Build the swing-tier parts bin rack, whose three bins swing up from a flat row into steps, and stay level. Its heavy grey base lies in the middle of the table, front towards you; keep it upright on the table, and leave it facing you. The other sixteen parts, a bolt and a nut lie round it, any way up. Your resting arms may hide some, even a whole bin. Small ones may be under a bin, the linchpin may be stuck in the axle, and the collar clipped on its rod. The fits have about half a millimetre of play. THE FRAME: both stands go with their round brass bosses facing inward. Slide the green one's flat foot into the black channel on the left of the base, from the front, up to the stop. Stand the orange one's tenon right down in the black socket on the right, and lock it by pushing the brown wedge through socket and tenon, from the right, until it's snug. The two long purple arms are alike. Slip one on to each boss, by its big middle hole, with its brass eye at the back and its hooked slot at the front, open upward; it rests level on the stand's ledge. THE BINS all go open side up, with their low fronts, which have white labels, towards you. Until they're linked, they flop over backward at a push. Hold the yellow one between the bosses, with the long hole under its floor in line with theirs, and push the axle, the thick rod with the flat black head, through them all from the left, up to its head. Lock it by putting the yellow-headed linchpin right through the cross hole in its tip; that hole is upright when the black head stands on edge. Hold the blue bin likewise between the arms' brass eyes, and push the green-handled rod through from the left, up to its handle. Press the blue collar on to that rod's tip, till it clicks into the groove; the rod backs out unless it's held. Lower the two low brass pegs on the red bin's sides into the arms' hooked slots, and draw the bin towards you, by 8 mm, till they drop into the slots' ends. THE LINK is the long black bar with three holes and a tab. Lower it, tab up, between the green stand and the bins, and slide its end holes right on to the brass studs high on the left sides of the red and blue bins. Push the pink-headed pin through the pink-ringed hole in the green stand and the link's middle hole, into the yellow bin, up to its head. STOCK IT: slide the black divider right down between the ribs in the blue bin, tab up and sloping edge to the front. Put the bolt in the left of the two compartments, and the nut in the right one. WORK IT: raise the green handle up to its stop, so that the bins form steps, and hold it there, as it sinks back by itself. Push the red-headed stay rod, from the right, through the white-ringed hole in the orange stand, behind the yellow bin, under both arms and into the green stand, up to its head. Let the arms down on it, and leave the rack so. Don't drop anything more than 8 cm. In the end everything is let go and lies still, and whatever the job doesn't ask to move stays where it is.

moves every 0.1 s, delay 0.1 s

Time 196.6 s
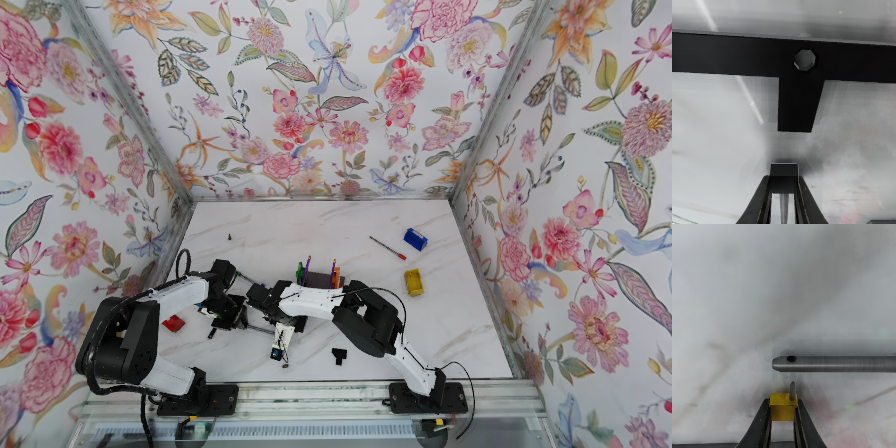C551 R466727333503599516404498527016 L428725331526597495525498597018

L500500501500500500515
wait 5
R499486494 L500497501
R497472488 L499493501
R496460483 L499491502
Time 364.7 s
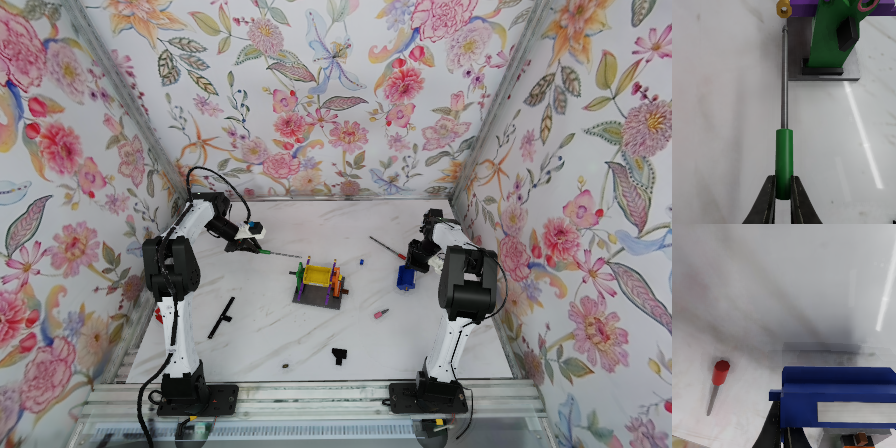C551 R561717377473596508474501403003 L435702385564576490483501401012

R498515495
R498515495
R499515495
R499515495
R499515495
R498515495
R498515495
R498513496
R499510497
R499509498
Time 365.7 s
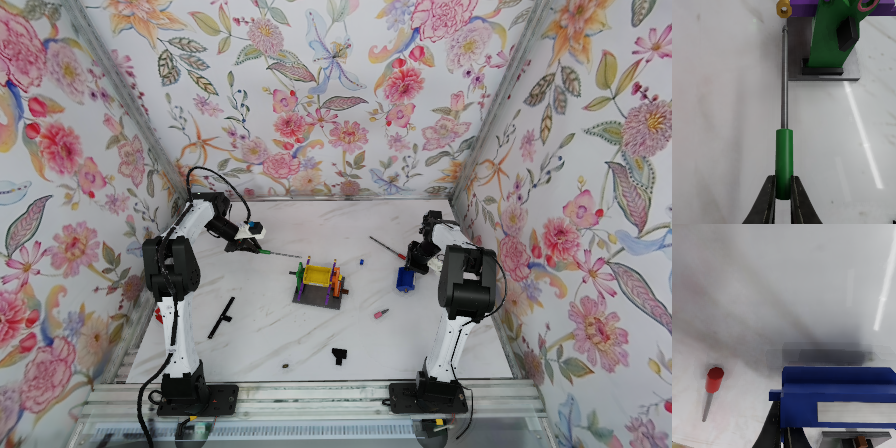C551 R561719376472596507474500403003 L435702385564576490483501401012

R499509497
R499509497
R499509497
R499509497
R499509497
R499509497
R499508497
R500505498
hold
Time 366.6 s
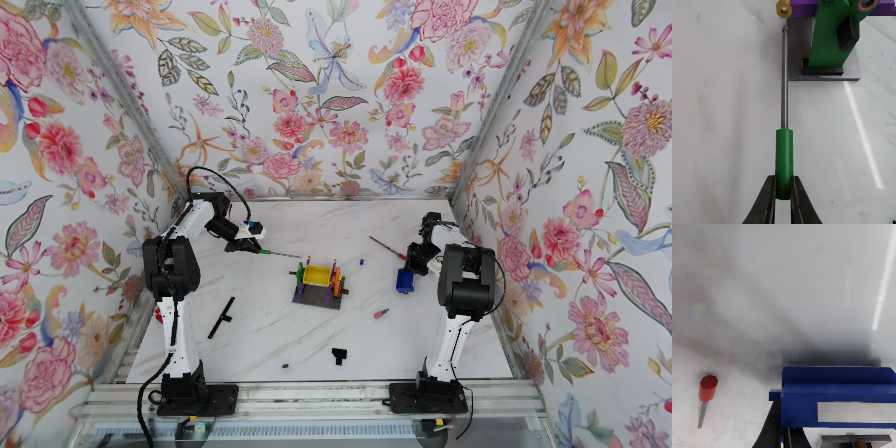C551 R561721376472596506474498403003 L435702385564576490483501401012

hold
hold
R500499500
R501499500
R501499500500500500515
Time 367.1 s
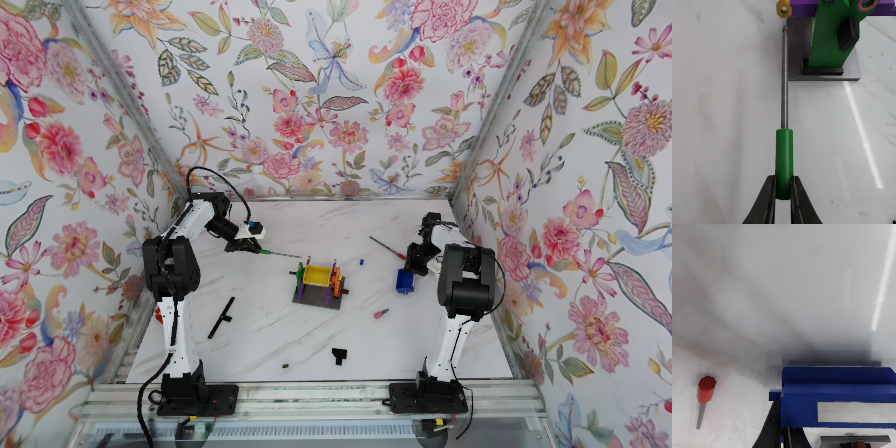C551 R561721376472596506475498403003 L435702385564576490483501401012

R500499500500501500516
R500499500500501500512
hold
hold
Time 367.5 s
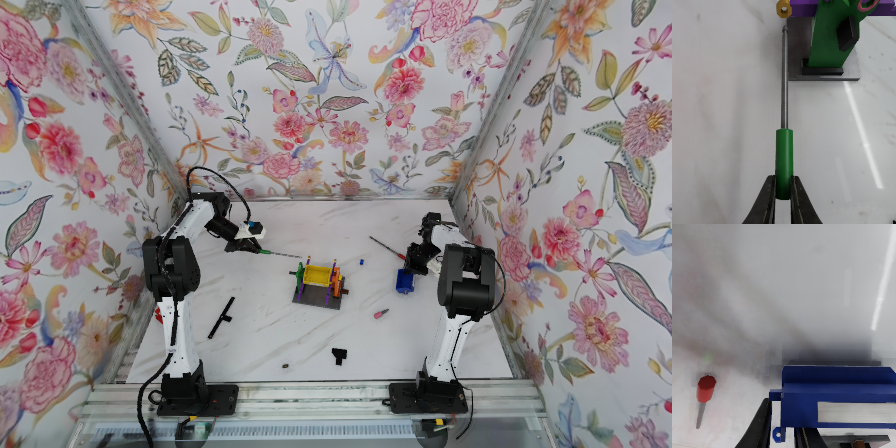C551 R561721376472596506475498403017 L435702385564576490483501401012

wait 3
R501495499
R502491499
R503483499
R505475499500499499500
R507467500501496498500
R508461501503493497500
R505464499504485496500
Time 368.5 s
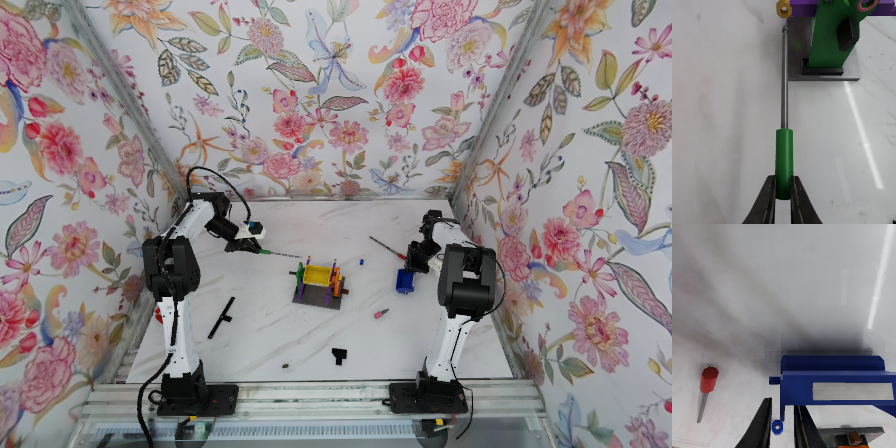C551 R561717376471596504476497403017 L435702385564576490483501401012

R502469498504479494500
R501474497504474493512
R502477497504472492512
R501479497504471492507
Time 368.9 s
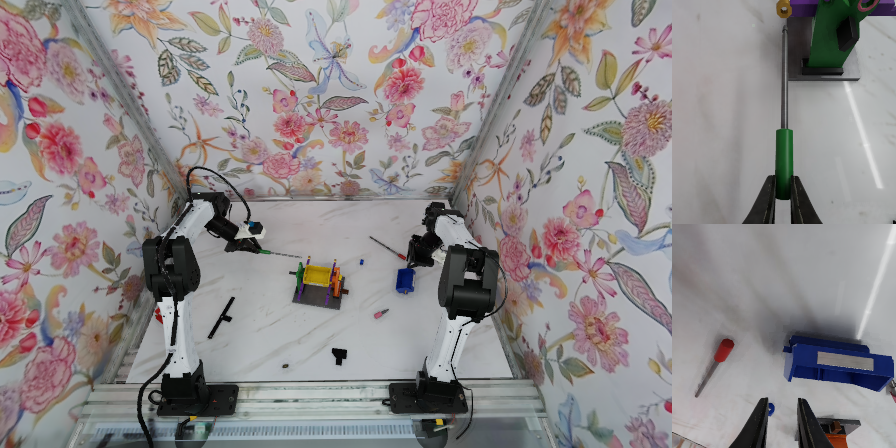C551 R562710376474596503493501400025 L435702385564576490483501401012

R500481497503470491500
R501482497503470491500
R502482498502469491500
R502484497501469492500
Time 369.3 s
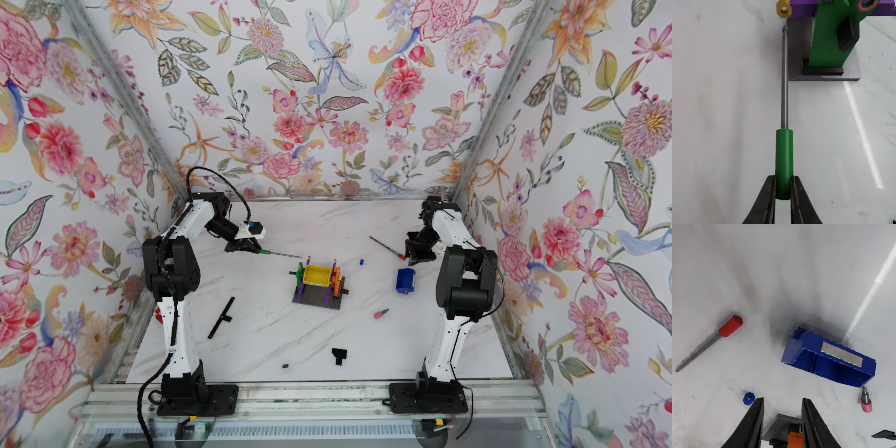C551 R562705376479598501520505402029 L435702385564576490483501401012

R503485497501470492500
R502488495500470492500
R502489495499469492500
R502488496499469492500
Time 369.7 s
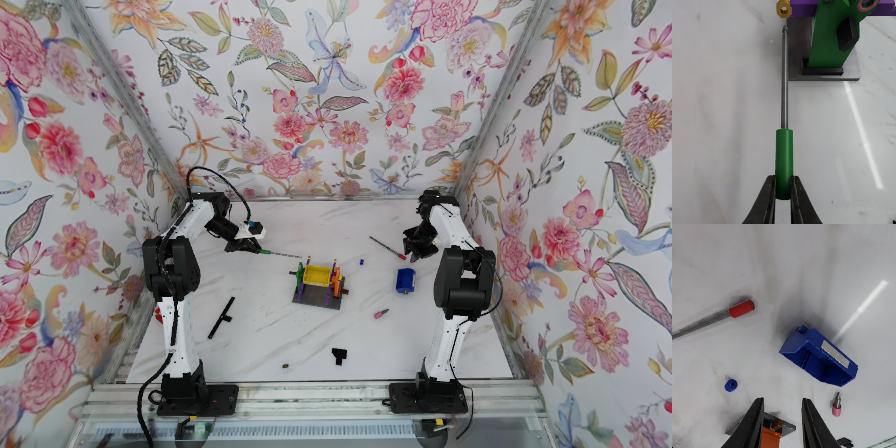C551 R562701376485599499546506411029 L435702385564576490483501401012

R502487497499469492500
R502487496498469493500
R502487495498469493500
R503487495498469493500
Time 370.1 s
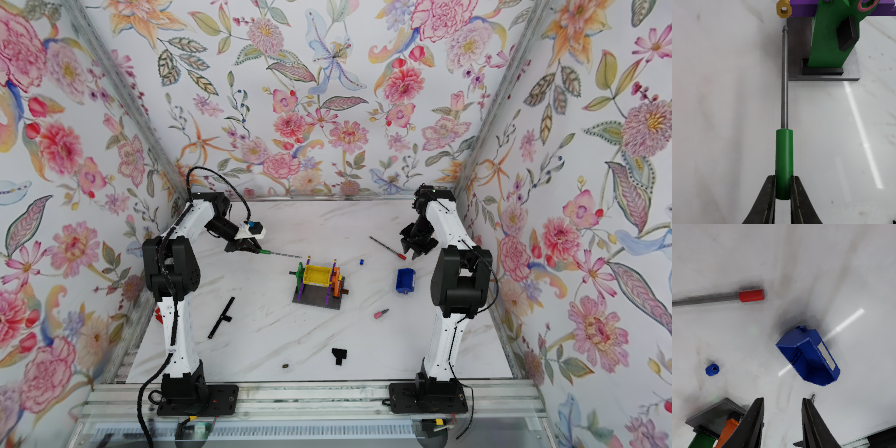C551 R562697377491600496569503428029 L435702385564576490483501401012

R503487494497469493500
R503486495497469493500
R502486495497469493500
R502489494496469493500
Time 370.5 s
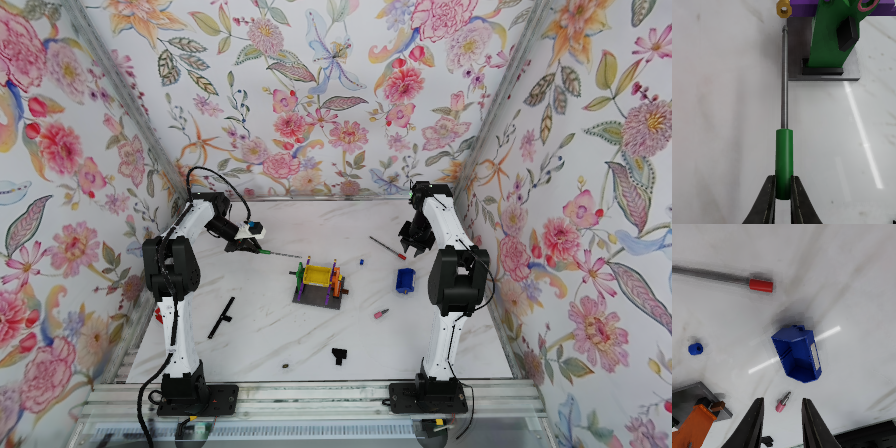C551 R562694376497600494585500447029 L435702385564576490483501401012

R502492495496469494500
R503498497496469494500
R503503498495469494500
R502506499495469494500
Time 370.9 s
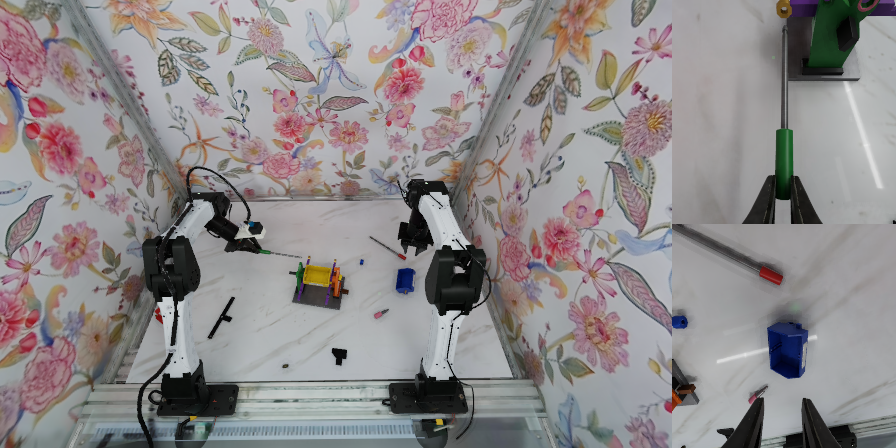C551 R562692376504600492597494476029 L435702385564576490483501401012

R502507500496469494500
R502506501496469494500
R502507501496470494500
R502509502495470495500
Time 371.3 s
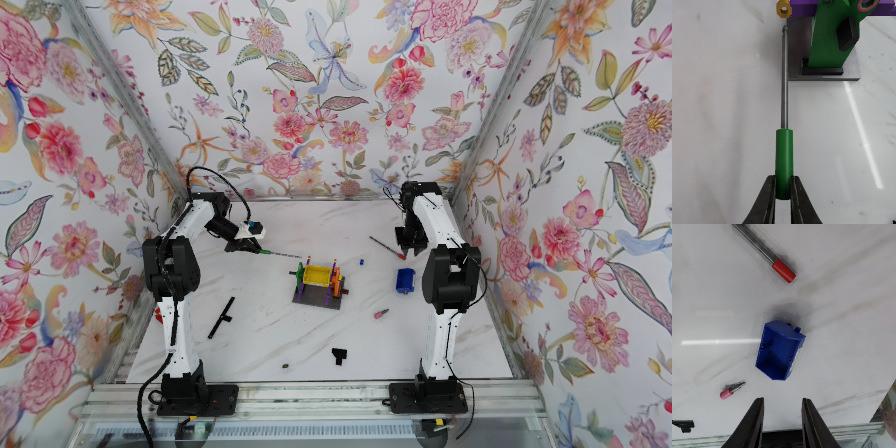C551 R562694376509599490600491501029 L435702385564576490483501401012

R502511502494470495500
R502511502494470495500
R502511502494469495500
R501510502494469495500
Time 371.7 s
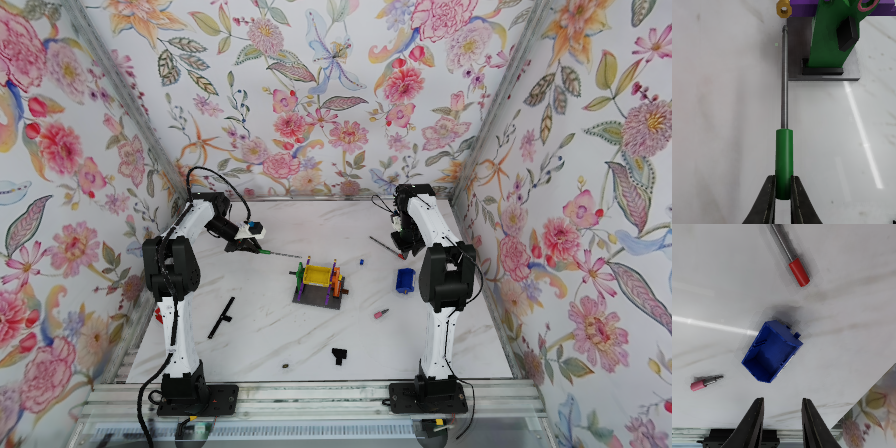C551 R561696377516598489594488531029 L435702385564576490483501401012

R501510503494469495500
R501510503493470495500
R501510502493470495500
R501510502492470495500
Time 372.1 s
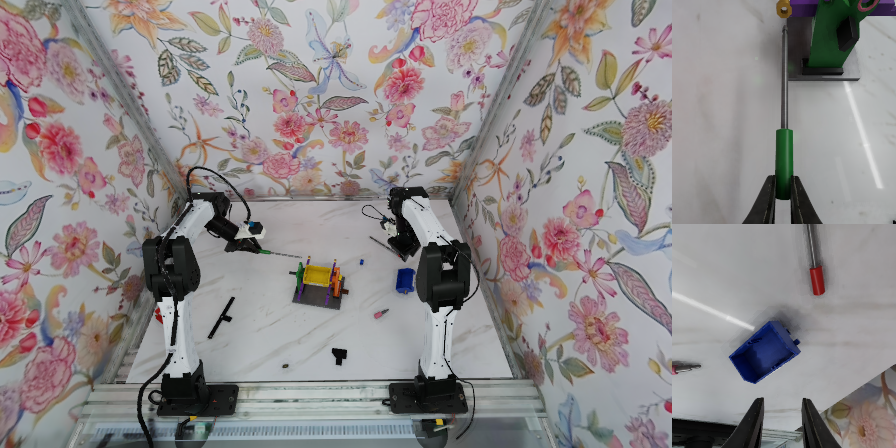C551 R561699377522597489583487554029 L435702385564576490483501401012

R501509502492470495500
R501509503491470495500
R501509502491470495500
R501509501490470495500
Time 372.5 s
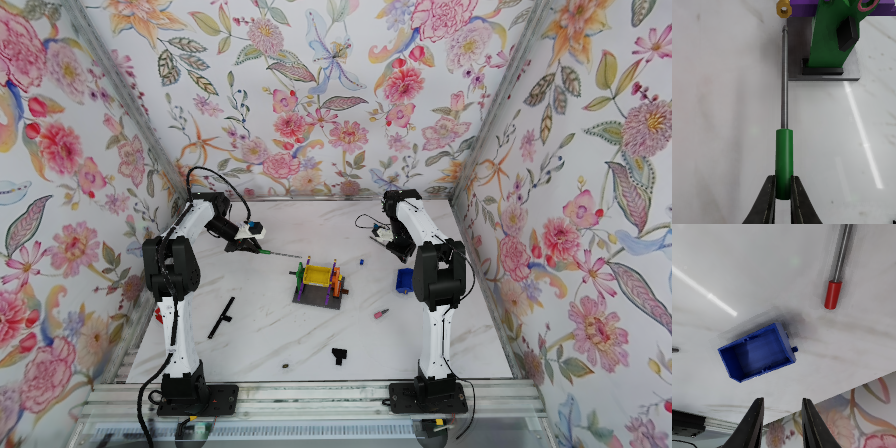C551 R560701378529595490563490577029 L435702385564576490483501401012

R501509500490470495500
R501511501492475495500
R502513501493481496500
R502513501495486497500
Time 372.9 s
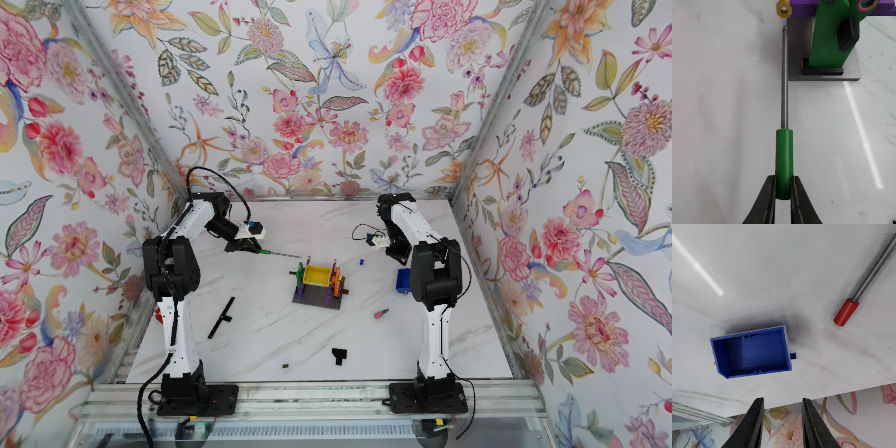C551 R559704379534594490541494591029 L435702385564576490483501401012

R502512502496489497500
R501511501496491497500
R501510501497491497500
R501511500496491497500
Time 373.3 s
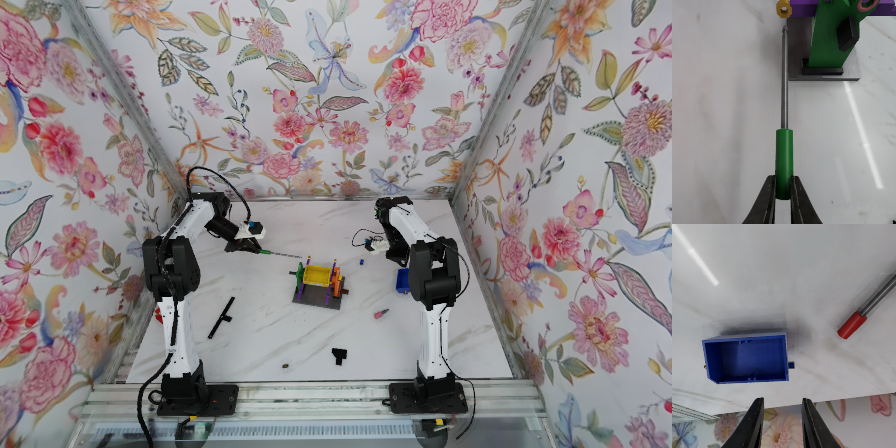C551 R559707379536593491533497594029 L435702385564576490483501401012

R501509500497493498500
R501505501498495498500
R501503500498496498500
R501502499498497498500
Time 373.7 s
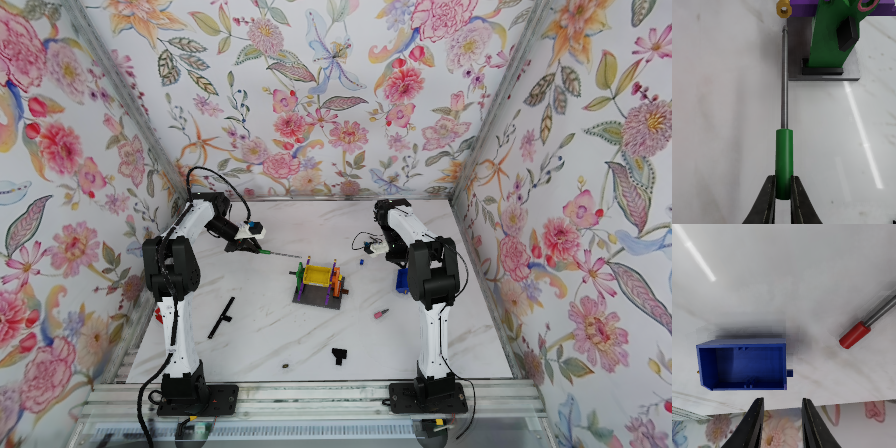C551 R559710379537593491528498596029 L435702385564576490483501401012

R501502499498497498500
R501502498498498498500
R501502498498498498500
R501502498498498498500
R501501498498498498500
R501501498498498498500
R501501498498498498500
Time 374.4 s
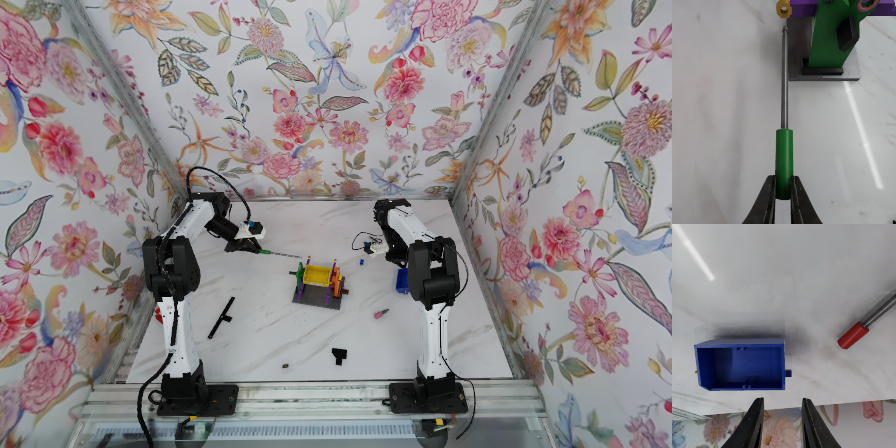C551 R559710380537593492528497596029 L435702385564576490483501401012

R501502498498498498500
R501502498498498498500
R501502498498498499500
R500502498
R500501498
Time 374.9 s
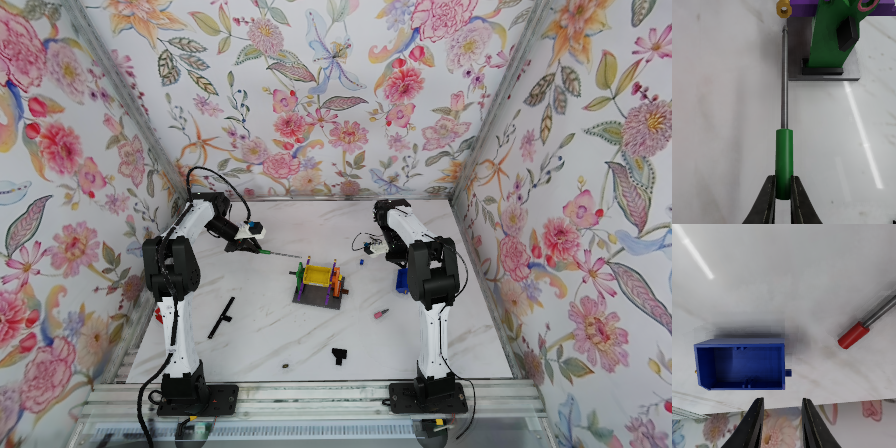C551 R559710380538592492527497596029 L435702385564576490483501401012

R500501498
R500501498
R500501498
hold
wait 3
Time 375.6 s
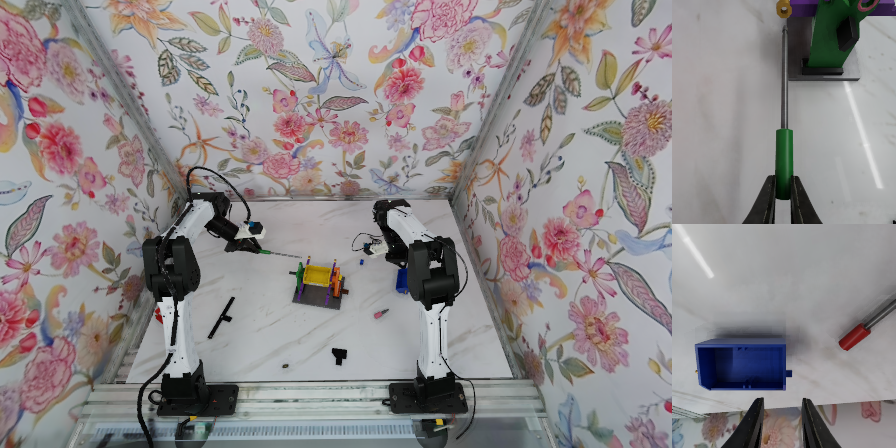C551 R559710379538592492526498596029 L435702385564576490483501401012

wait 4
R503505499
R505510499
R506514500
R506515504
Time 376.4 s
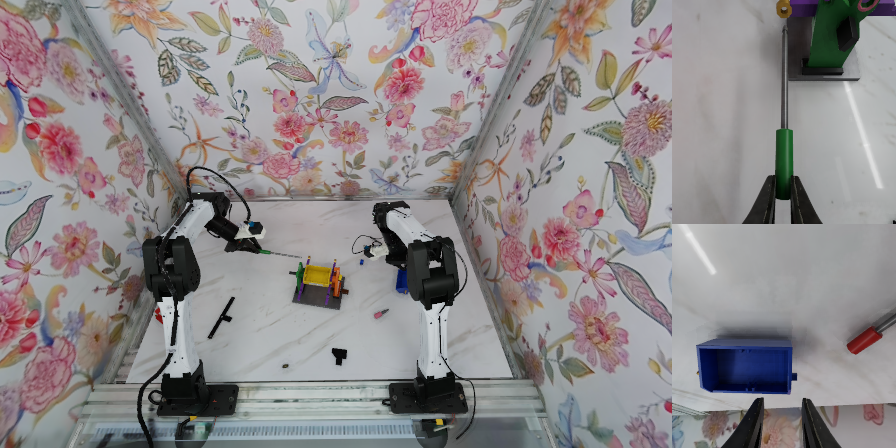C551 R560711378539592490525500597029 L435702385564576490483501401012

R505514506
R505513507503501500500
R506511507503501500500
R506507507503502500500
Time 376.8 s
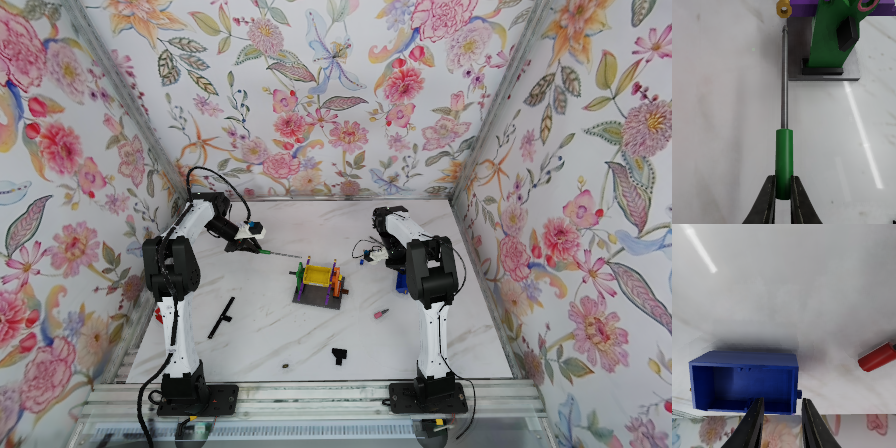C551 R560716377539591489524501597029 L435702385564576490483501401012

R506507506503502501500
R506507505503502501500
R506509504503501501500
R506509504503501501500
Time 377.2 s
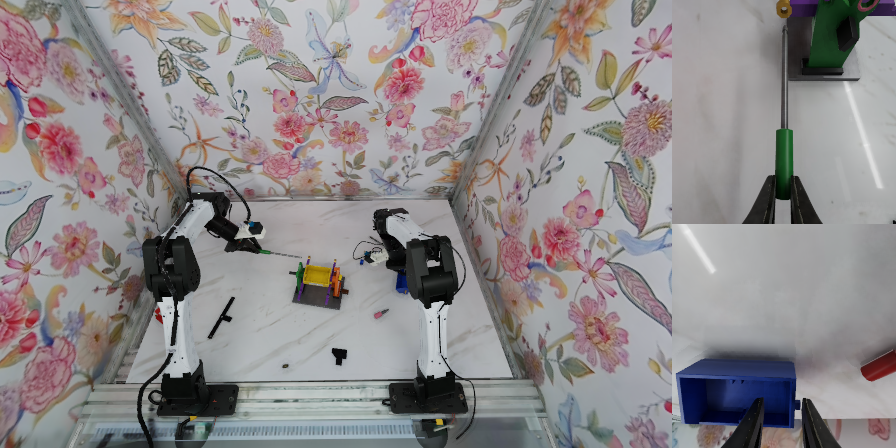C551 R561719377539591489524501597029 L435702385564576490483501401012

R505505506503501501500
R504502507503501501500
R504500507503502501500
R504500507503502501500
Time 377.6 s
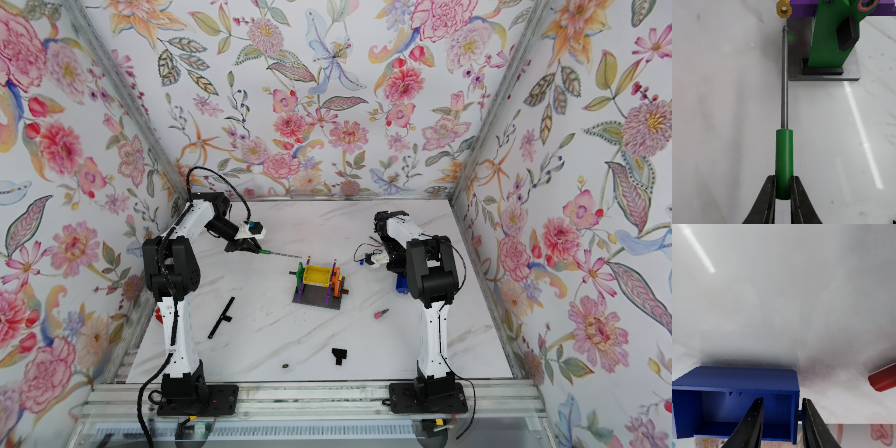C551 R561721377539591489524501597029 L435702385564576490483501401012

R503499506503502501500
R503499506503502501500
R503499506503502500500
R503499506503502500500
R503499506503502501500
R503499506503502501500
R503499506503501501500
R503499506503502501500
R503499506503502501500
R503499506503502501500
R503499506503502501500
R503499506503502501500
R503499506503502501500
R503499505503502501500
R502499505
R501499504
R499499503
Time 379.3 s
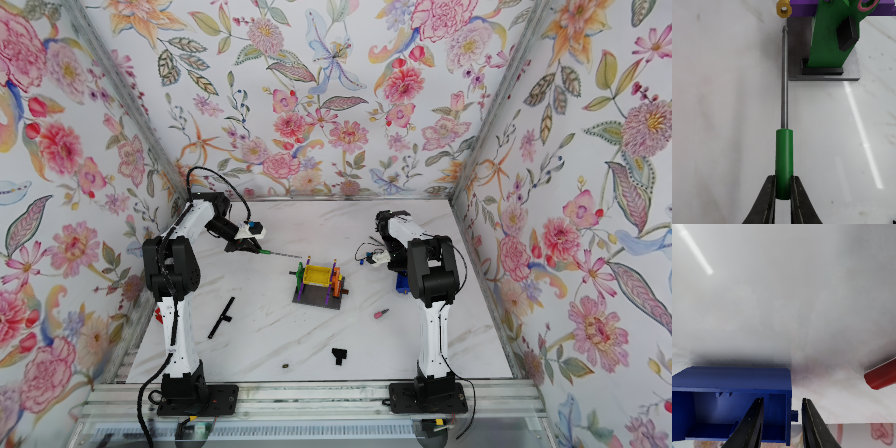C551 R562721378539592490525500597029 L435702385564576490483501401012

R499499503
R499499502
R499499502
R500499502
R500499502
R499499502
R500499502
R500499502
R499499502
R499498502
R500498502
R499499502
R500499502
R499498502
R500498502
R500499502
R500499502
R500498502
R500499502
R499498502
R499498502501500500472
R500499502501500500472
R500498502501500500489
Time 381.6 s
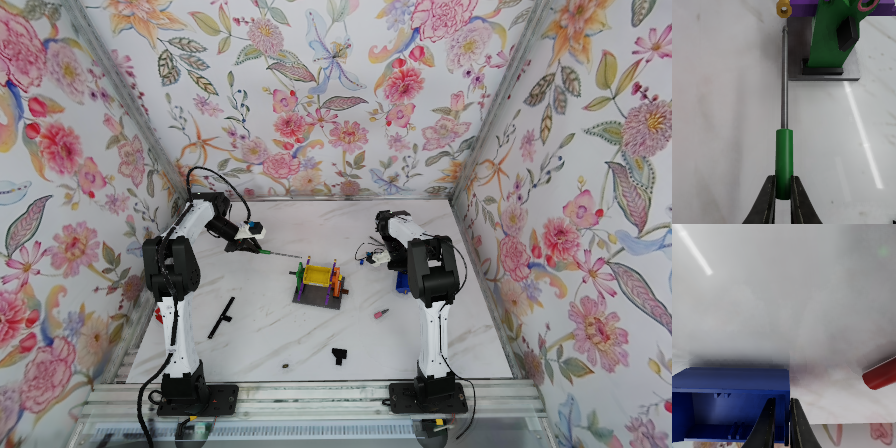C551 R562721378539592490525499597007 L435702385564576490483501401012

R499499502
R500499502
R500498502
R499498502
R499499501
R500499501
R500499501
R499498501
R500498501
hold
hold
R499498501
hold
R500498501
hold
hold
R499498501
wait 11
R497484502502502500499 L502500500
R493470503504503500499 L503500500
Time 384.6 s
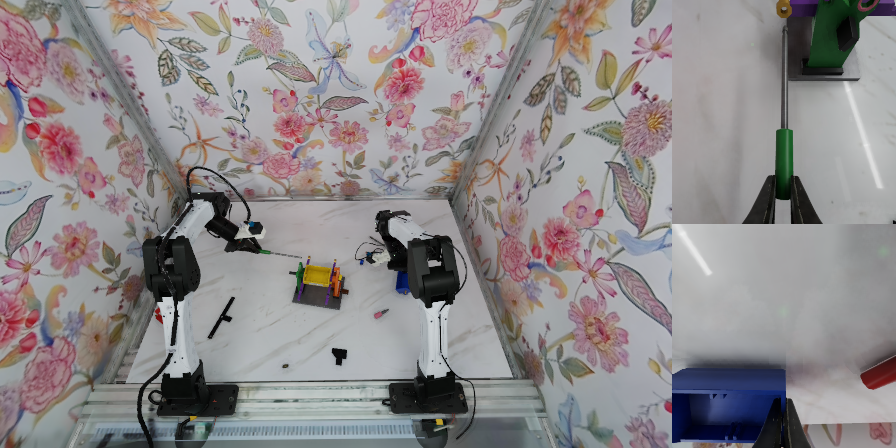C551 R562721378539592491525499597003 L435702385564576490483501401012

R491460503505505500499 L504500499
R484458504509510501499 L504500500
R477458504513514502499 L503500500
R471460505516518503499 L502500500
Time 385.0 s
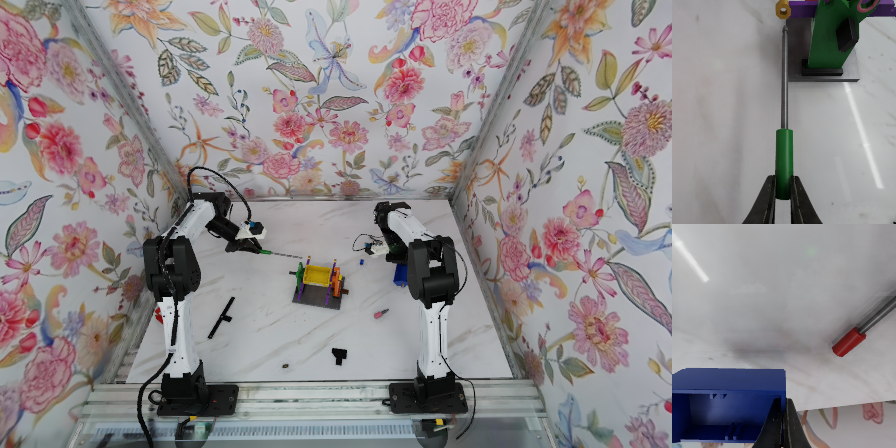C551 R561713381539592494529494595003 L435702385564576489483501401012

R469462504518520505499
R468462504519521506499
R468462504519522507499
R468461504519523509499
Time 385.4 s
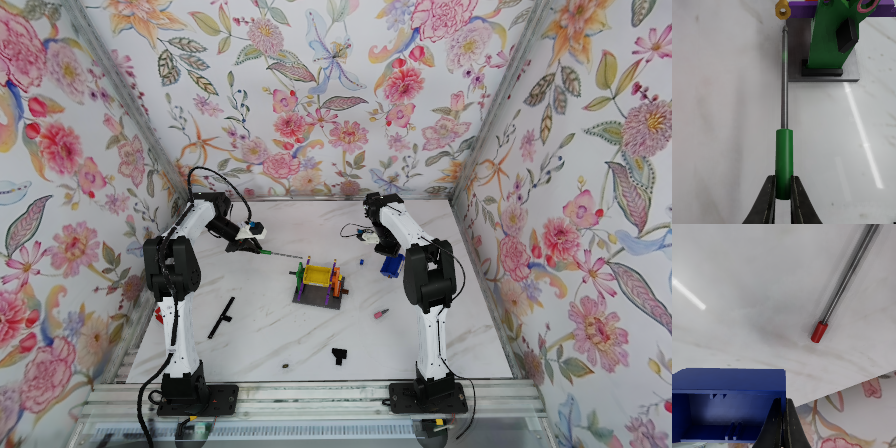C551 R552703384536593503544480588003 L435702385564576489483501401012

R467461503519523510499
R468460500519524511499
R468459498519524512499
R467460497518524514499
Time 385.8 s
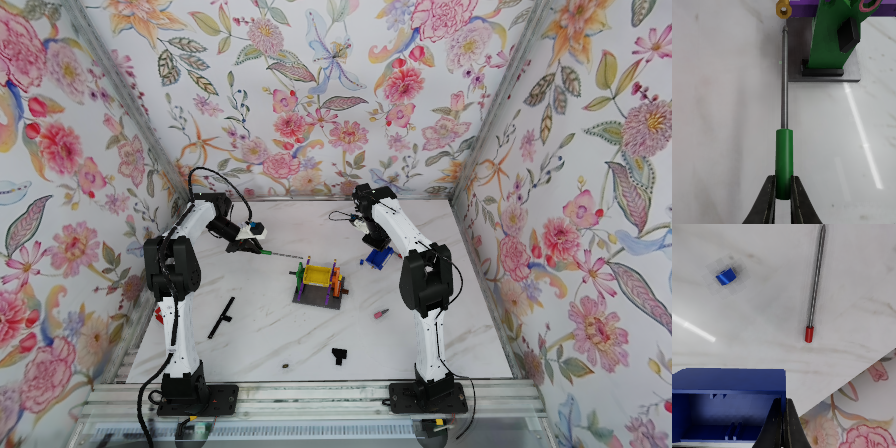C551 R541691386531594514563468571003 L436702385564576489483500401012

R467462496517524514499
R464473496514525514499
R462483495512527514499
R460494494509528514499
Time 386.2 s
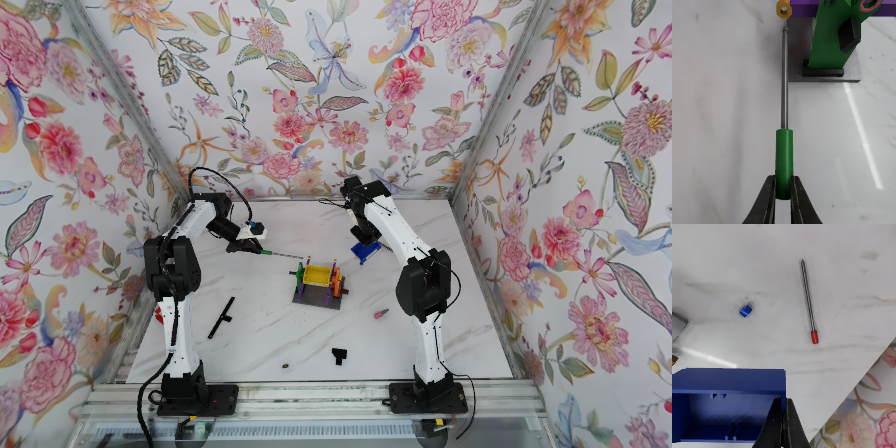C551 R533683385526594522578467553003 L436703385564576489483500401012

R459502494507529513499
R459509494505530512499
R458514494503530512499
R461515492502529511499
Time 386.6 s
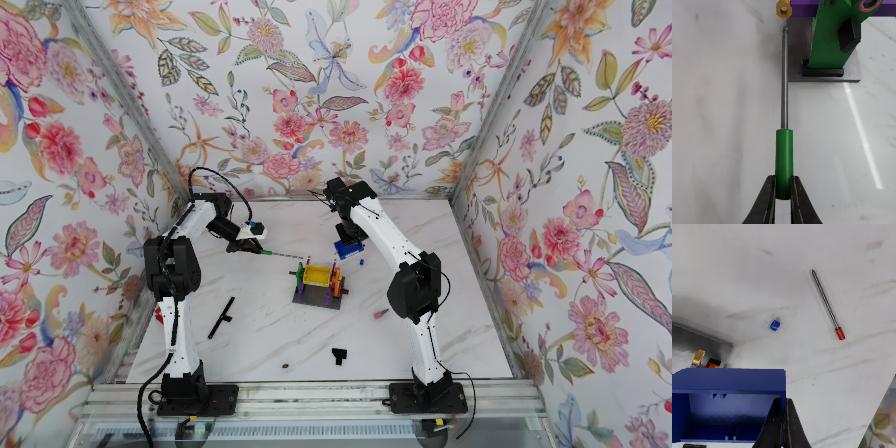C551 R519681381520595524593474527003 L436703385564576489483500401012

R466512493503527510499
R471509493503524509499
R481506497502517507499
R484506498502514506499
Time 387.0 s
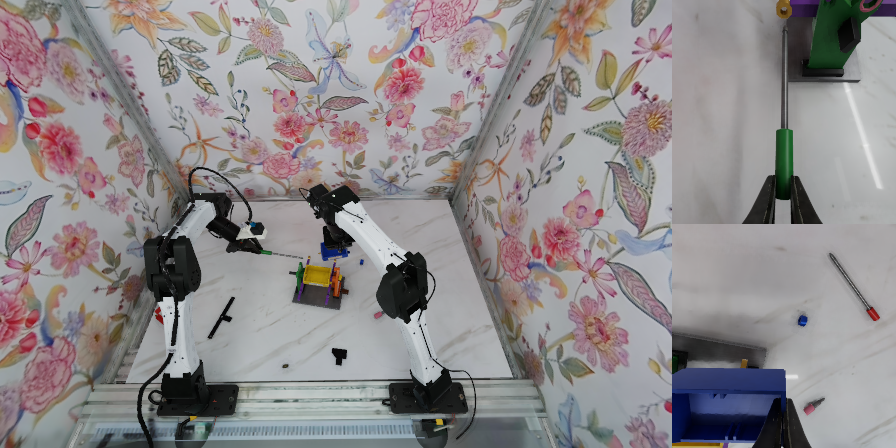C551 R509684378518596521598481505003 L436703385564576489483500401012

R485507499501512505499
R484507498501511504499
R483508498501509504499
R485507498501509503499
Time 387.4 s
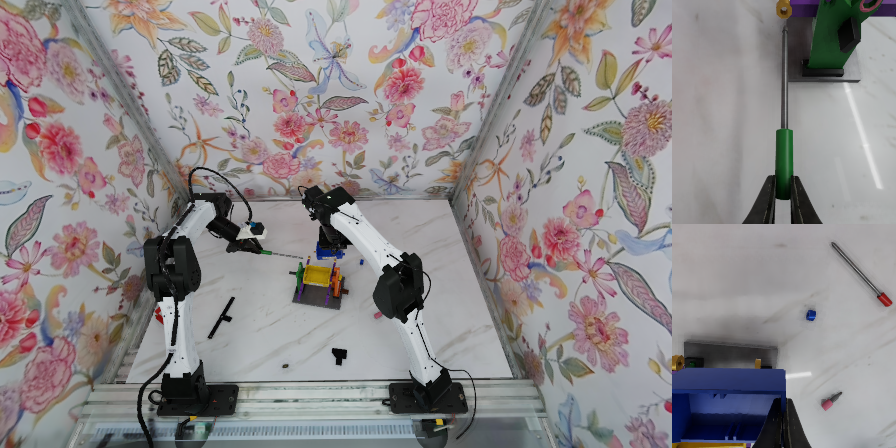C551 R506685376517596520599484494003 L436703385564576489483500401012

R486506498501508503499
R487507499501508503499
R488507499501507503499
R490506500500505503499
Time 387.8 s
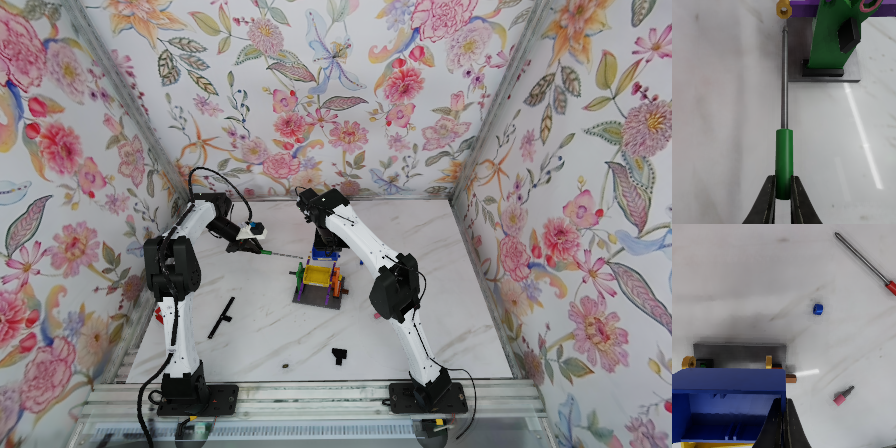C551 R503686375517597519598485488003 L436702385564576489483500401012

R492505501500504502499
R494504502500502502499
R494504502
R495505502
